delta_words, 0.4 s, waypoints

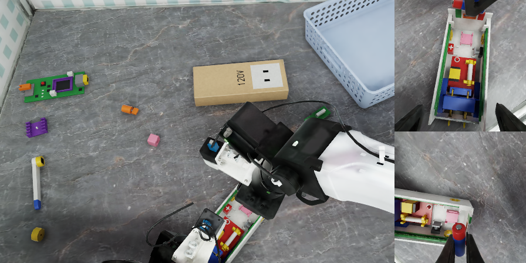R 42 635 217, -21 97 15, 50 -3 87, 13. L -47 652 110, 34 79 51, 83 0 -55, 87. Camera 713, -8 88 47, 100 9 0

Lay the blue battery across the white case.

R left 25 down 8 away 7 cw 2 tipleft 6 close 6 L left 5 down 2 away 5 tipaway 1 ccw 1 open 1
